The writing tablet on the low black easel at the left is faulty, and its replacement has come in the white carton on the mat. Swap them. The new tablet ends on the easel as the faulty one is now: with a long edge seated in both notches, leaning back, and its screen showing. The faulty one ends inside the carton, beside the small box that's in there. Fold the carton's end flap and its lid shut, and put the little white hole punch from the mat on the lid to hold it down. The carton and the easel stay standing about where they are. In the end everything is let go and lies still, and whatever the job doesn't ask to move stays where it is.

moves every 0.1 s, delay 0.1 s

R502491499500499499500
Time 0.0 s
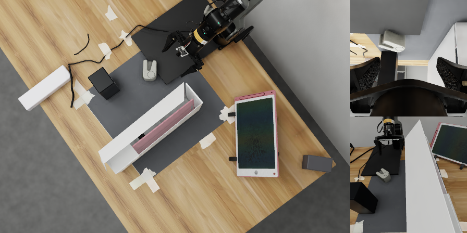C584 R498845333440568458559503419100

R505483499
R509465497501496498500
R513451494501495498500
R522443487502490498495
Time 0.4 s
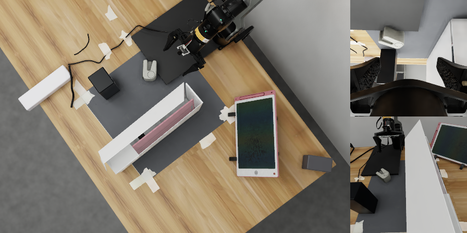C584 R500838332442570458561502420100

R529441481502486499495
R534450474503482501490
R537457468502480504492
R539468462501478506487
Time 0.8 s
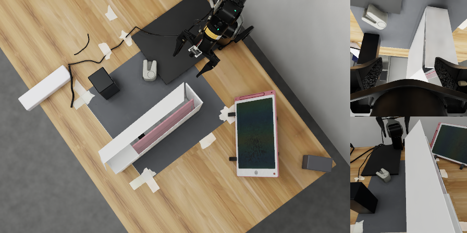C584 R510820324452571448576502435090

R539475457501478508491
R542480452501478510488
R545482450500479511491
R548484449500481512489
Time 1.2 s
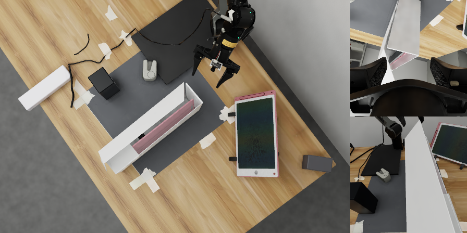C584 R525812310464568436590509458075

R550486449499482513493
R552490450499484514490
R554492451498485514493
R557495453498486514491
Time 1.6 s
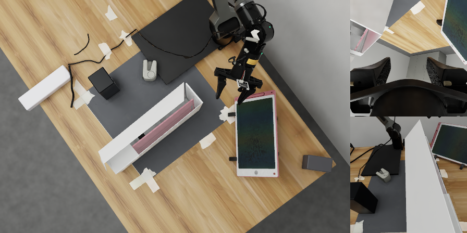C584 R541809294469564430595522478062

R560498455498487513494
R562501459498488513492
R563505461498489513494
R559509468498491512494
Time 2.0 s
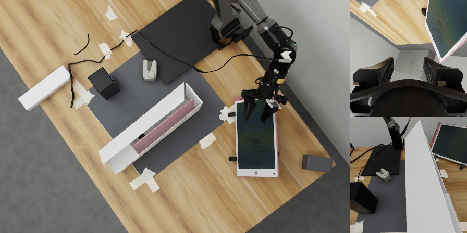C584 R561811279471560426593536493051

R554513473498493511500
R542519482498496510500
R532522489498499509500
R521519494498500506500
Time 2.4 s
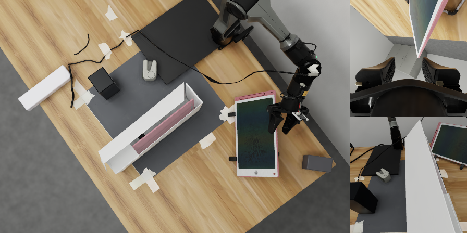C584 R578817272472557423589546502047

R513513496498501505500
R507505497498501503500
R503500498
R501498498
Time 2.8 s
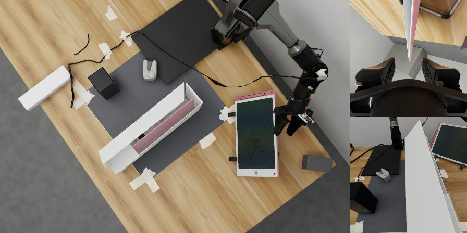C584 R583822271470556423587549502047

R500497498
R500497498
R500497498
R500498498
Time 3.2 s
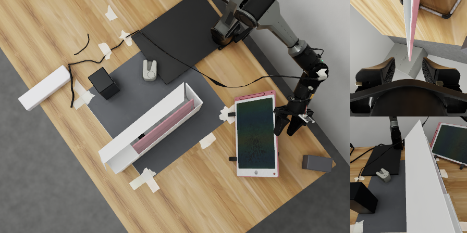C584 R583822271470555422587550501047

hold
hold
hold
hold
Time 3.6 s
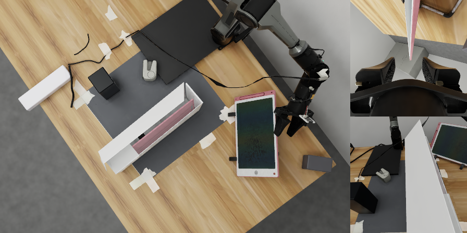C584 R583822270469554422586550500047

R498506500
R495512501
R491520501
R489527502
R488525501
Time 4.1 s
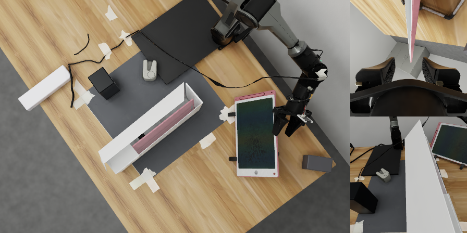C584 R582823271468553422586550499047

R486522501
R487515500
R487510500
R491505500501499499492
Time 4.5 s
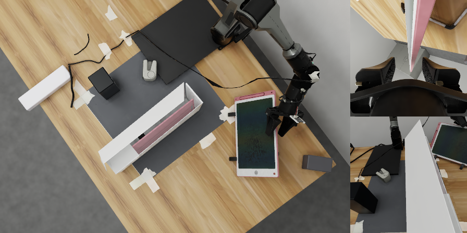C584 R578830271468554422586551500047

R494502501501499499492
R497500502
R498500502
R497500502
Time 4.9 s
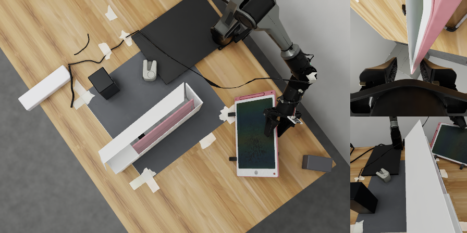C584 R576831271468554422586551500040

R498500502
R498500501500500499460
R499501501500500500460
R499501501500500500475
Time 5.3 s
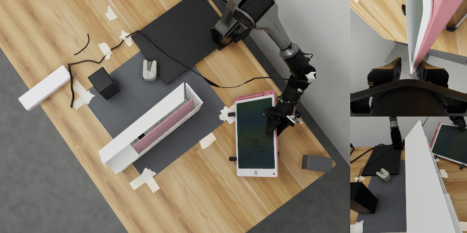C584 R576831271469554422586550501016

R498500500500500500494
R499501500500500500494
R500501500500500500494
hold
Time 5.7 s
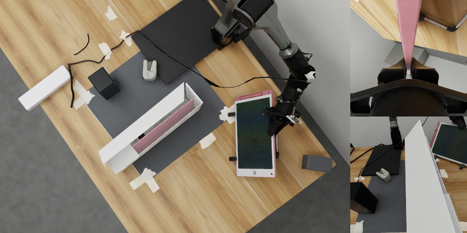C584 R576831271469554422586551501006

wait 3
R501494500
R501488501
R497481501500500498494
R493476500500501497494
R482468499499501494495
R472462497498500493495
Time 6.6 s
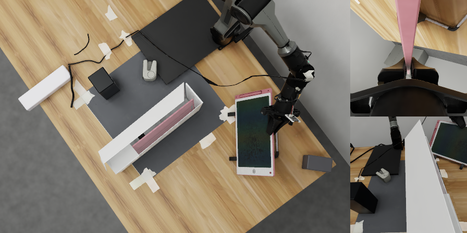C584 R574828272470556423587549501006

R462465492498500490495
R457474488498500489495
R449485482498501486495
R445491478498501483495
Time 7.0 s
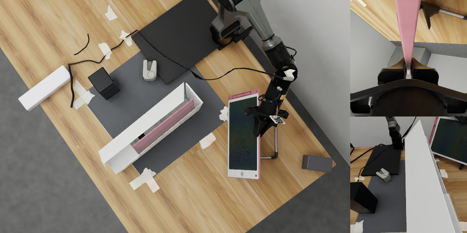C584 R560820269473558423593538497006

R445493475497501482495
R447491474496500482495
R455490476496500484495
R461487476495499486495
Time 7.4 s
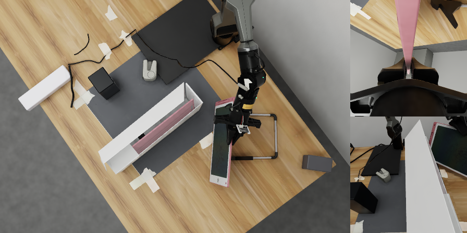C584 R539822264481564426598519491006

R466485475494499487495
R467485474493499488495
R468488476493499489495
R468490477493500491495
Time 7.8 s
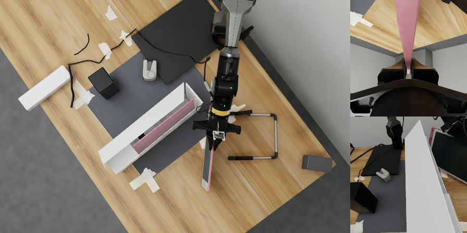C584 R526823259490567426599503489006

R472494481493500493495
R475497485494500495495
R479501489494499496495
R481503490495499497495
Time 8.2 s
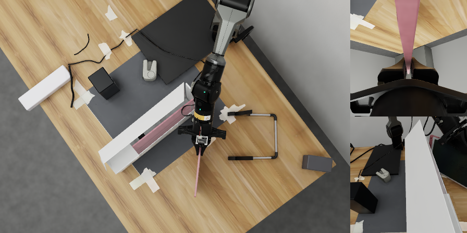C584 R517825256496566425599493488006

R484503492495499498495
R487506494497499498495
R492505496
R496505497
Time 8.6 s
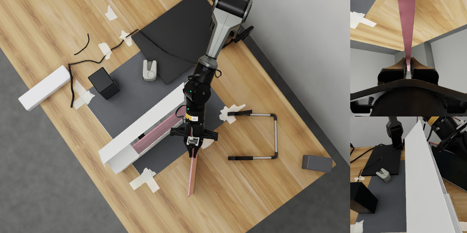C584 R513826254498562421599488488006

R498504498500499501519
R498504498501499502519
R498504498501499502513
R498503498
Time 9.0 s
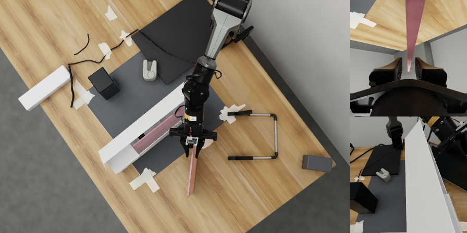C584 R512827254498562421599488488022

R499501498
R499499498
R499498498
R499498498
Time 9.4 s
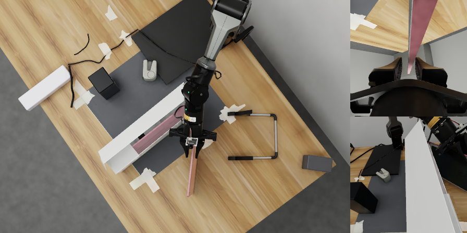C584 R512828254498563422599489489023

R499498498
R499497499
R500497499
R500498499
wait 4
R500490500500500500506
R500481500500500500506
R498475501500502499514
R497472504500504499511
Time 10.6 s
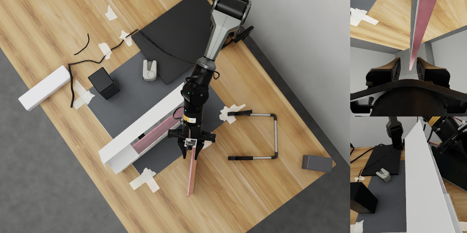C584 R511826253497562422599490488028

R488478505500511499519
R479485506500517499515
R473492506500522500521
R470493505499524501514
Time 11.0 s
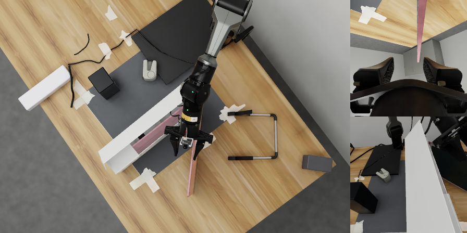C584 R506820254487563424596490475055

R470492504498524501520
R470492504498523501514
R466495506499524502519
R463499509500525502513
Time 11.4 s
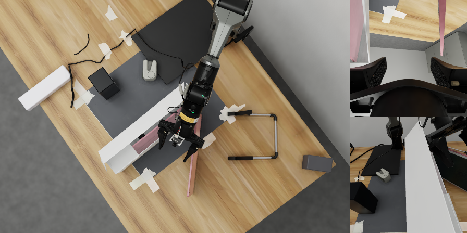C584 R496817255466562429586491451081

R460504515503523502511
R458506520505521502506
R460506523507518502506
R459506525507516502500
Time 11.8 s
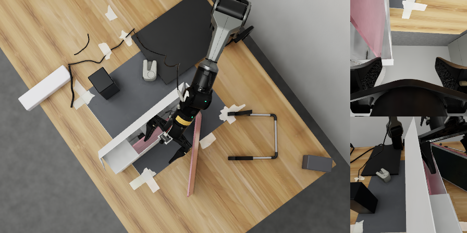C584 R484817259449562440573493432095

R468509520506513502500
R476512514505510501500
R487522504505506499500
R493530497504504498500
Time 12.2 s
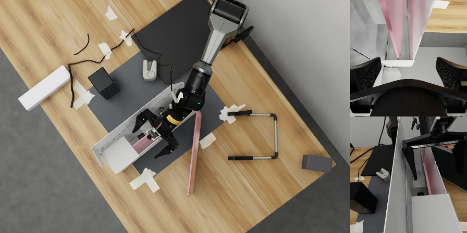C584 R476820263442564449564498424097

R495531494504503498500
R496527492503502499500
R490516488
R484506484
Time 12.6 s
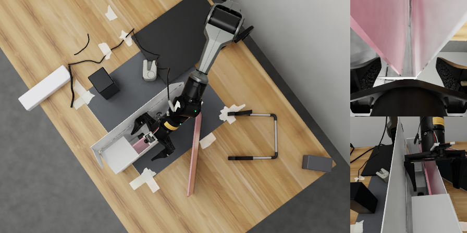C584 R473829261442567454562499421097

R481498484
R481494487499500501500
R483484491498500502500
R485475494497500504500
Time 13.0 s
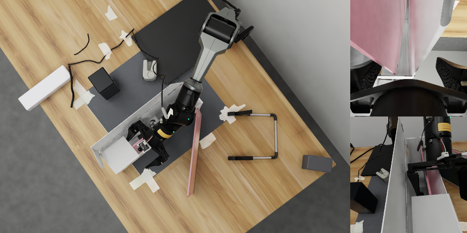C584 R468828255441566452563500422097

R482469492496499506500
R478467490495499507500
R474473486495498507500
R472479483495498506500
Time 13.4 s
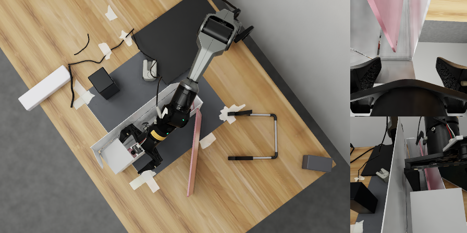C584 R463819252438559448564499423097

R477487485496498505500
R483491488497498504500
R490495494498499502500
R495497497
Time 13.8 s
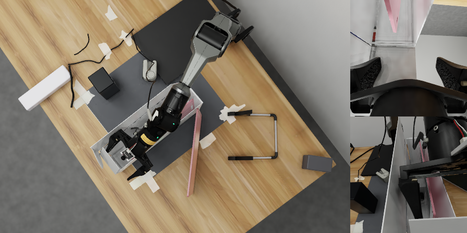C584 R456814247436553444566500425097

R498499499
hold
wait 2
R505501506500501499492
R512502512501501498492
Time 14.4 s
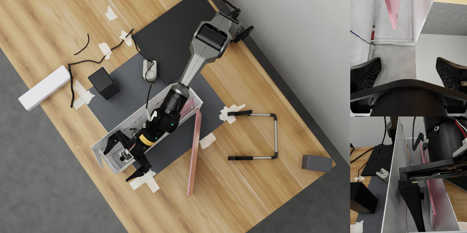C584 R455813246436552444566500425096

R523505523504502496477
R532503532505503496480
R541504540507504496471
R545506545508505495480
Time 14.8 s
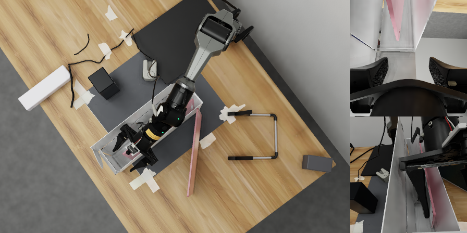C584 R461815252437556446565499424067

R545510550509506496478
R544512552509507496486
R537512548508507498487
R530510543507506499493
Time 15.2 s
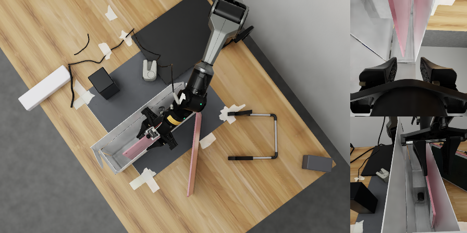C584 R475817264438563453562501421041

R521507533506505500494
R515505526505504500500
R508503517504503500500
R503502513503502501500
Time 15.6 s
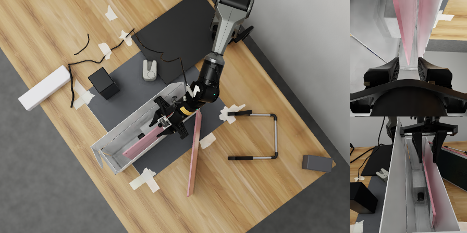C584 R484819274438566459558504419032

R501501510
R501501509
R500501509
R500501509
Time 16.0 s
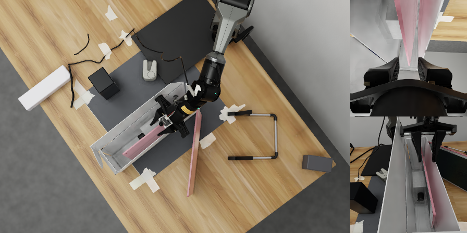C584 R484819275437566459558504419032

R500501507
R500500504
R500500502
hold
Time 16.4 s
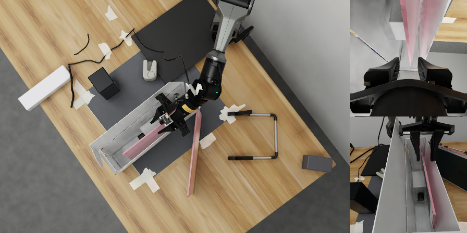C584 R484819276437566460557506418032

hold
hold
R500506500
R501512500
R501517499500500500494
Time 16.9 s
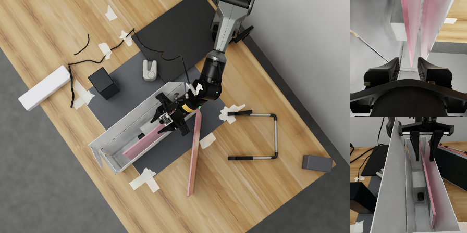C584 R484820277436567461557507418032

R501519497499499500494
R502518494498498499491
R502517493499498499493
R503514492496497496490
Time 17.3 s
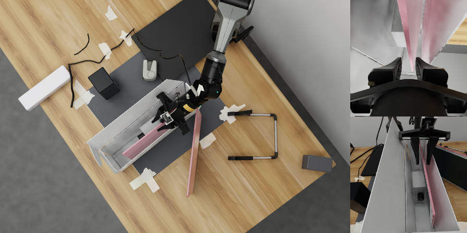C584 R484824278436566461556506418023

R504511492493495494493
R504509492493495493493
R503505494493496493500
R502504496495498495500
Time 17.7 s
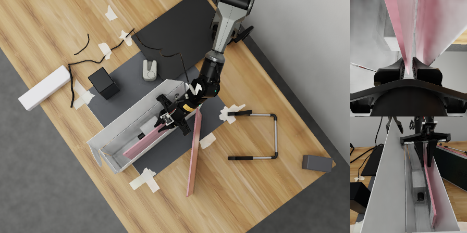C584 R486826276439566455560500420013

R501504497497499496500
R501505498498499497488
R501505499499500498488
R500504499
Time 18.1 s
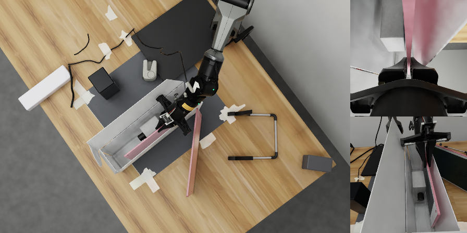C584 R486826275442566451561495421005

R500504500
R500504500500500498495
R499504500
R499504500
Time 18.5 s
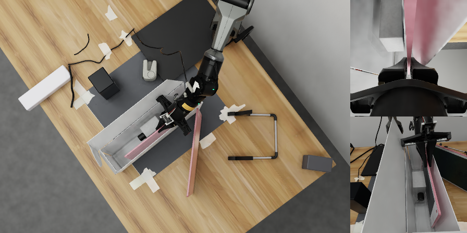C584 R486826275443566451561494421005

R500503500
R500503500
R500503500
R500503500
R500503500
R500503500
R500494499501500500496
R500486498502500501495
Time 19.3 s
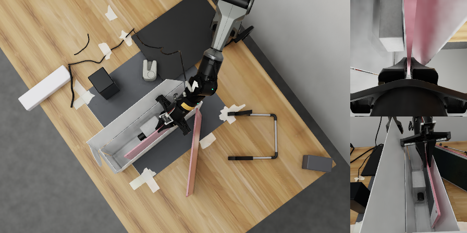C584 R486826275443566451561494421005

R499474497502500502495
R499463496501500503495
R499449495499499505495
R501440493497498506495
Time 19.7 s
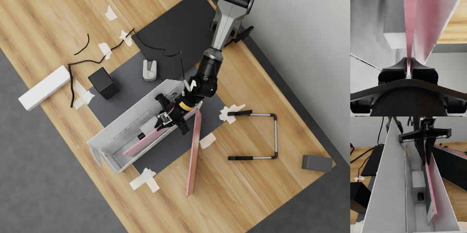C584 R485822276443569455560497420005

R503431494496498507495
R504426495495498508496
R505423498494498508495
R505423499494498507495
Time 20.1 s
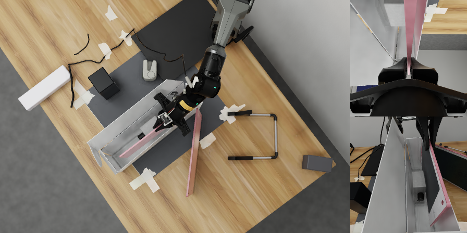C584 R485807274440566455560500420005

R505424501493498507496
R506424502493498506495
R506427503493499506495
R506430504494499506495
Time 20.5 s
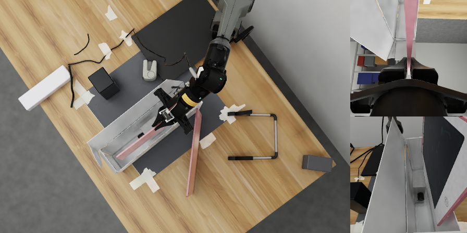C584 R485790274438562452561500421005

R509444501495495505495
R514457499496492504495
R525470495497484503495
R533477493497478503495
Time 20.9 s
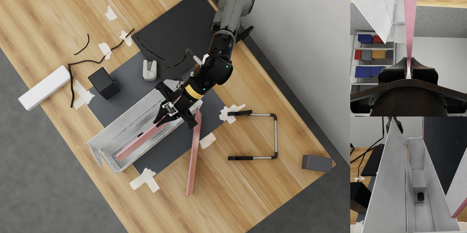C584 R488774274438559447565500424005

R542480492496473503495
R547477492494470504495
R553478493494469504496
R557479493494469504496
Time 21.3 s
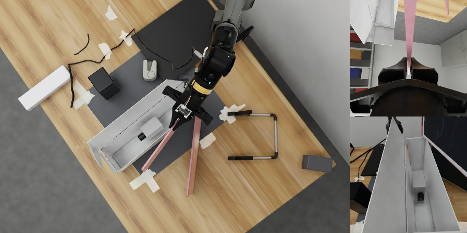C584 R499774272456561434583500444005

R565483494494469503496
R570485496494469503495
R571494498495474506495
R570503500496479509495
